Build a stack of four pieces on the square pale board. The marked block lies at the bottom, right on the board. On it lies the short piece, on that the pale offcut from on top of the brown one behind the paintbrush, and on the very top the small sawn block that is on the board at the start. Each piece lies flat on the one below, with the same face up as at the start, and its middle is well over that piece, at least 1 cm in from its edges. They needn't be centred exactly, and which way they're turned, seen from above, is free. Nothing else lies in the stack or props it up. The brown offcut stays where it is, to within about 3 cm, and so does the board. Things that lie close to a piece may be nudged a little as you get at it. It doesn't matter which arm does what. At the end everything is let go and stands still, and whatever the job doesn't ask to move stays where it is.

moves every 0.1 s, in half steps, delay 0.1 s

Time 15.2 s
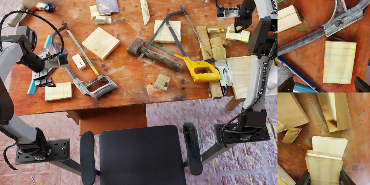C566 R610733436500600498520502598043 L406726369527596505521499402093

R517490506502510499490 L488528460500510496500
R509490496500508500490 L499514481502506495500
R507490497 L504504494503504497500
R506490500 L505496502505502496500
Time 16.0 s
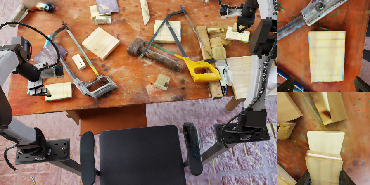C566 R613733437500600498526502597043 L404731362528596503515498401093

R504490505 L503498497
R502492504
hold
hold
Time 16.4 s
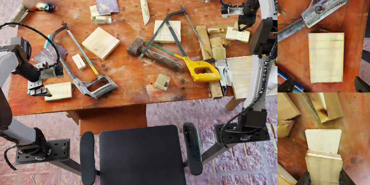C566 R613732437500600499526501596043 L404730362529596503515498401093

hold
R499516507504498500490 L505514507504498500500
R499532518508498499490 L508528514507496501500
R499542513506498500490 L515540509507496501500
R499532513508498499490 L517544506504496500500
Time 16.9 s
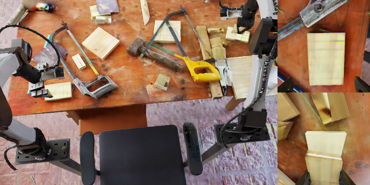C566 R613738436500600496526504596043 L404734361529595505516500401093

R499520513510498498490 L517540506
R498512512508498499490 L514534507501498502500
R499500513511498500490 L513528510
R499500513510498498490 L511528506
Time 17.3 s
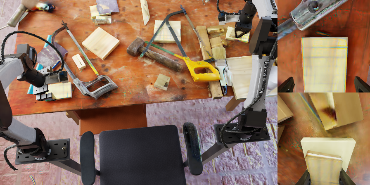C566 R613742436500600496526504596043 L407739361529595506516502401093

R497504510508498499490 L507528501496496500500
R497506508506498500490 L506528500494496500500
R499504507 L506524500494498500500
R499504507 L506522498494498500500
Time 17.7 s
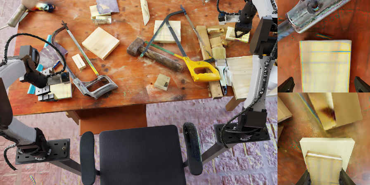C566 R613742436500600497526503596043 L407741361529595506516502401093

R499504507 L506516498494498500500
R499504507 L506514498494498500500
R499504507 L504512498494498500500
R499504507 L504512498494498500500
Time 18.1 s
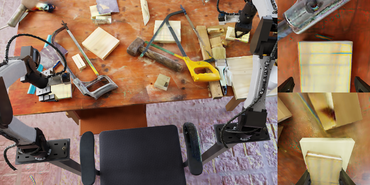C566 R613742436500600498526502596043 L408742361529595506516501401093

R499504507 L504512498
R499504507 L502508499
R498504505
R497504503
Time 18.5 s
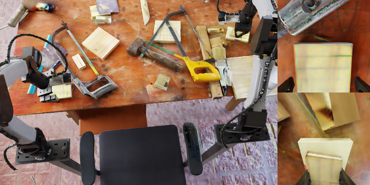C566 R613743437500600499526501596043 L408743360529595504517498401093

R498504501
hold
hold
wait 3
R500502500498500501540 L499498503501500502460
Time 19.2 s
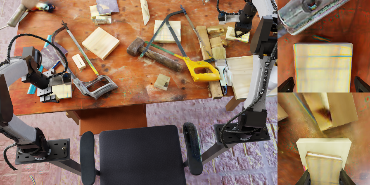C566 R613743437500600500526500596043 L408744360530595503517498401093

R499502498498500501540 L499498503501500502460
R499502498498500501540 L499498503501500502460
R498502494496500502509 L499500503501500502460
R498502494 L499498503500500500460
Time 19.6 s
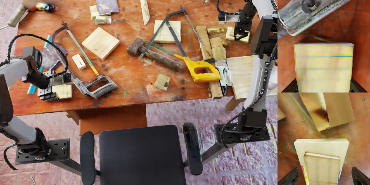C566 R613743438500600501526499596086 L408744360529596503517498401073

R498502494 L499500503500500500460
R498502494
R498502496
R484484502505494524500 L501492491497500499490
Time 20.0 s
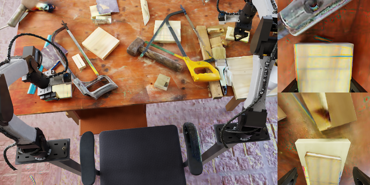C566 R613743437500600499526501596087 L408743361529596503517498401073

R468466511515486548500 L501486482494500500490
R483458505521488567500 L502468480491500499490
R505452496525492576500 L502454480491500499490
R518448486525496583500 L502432484491488499490
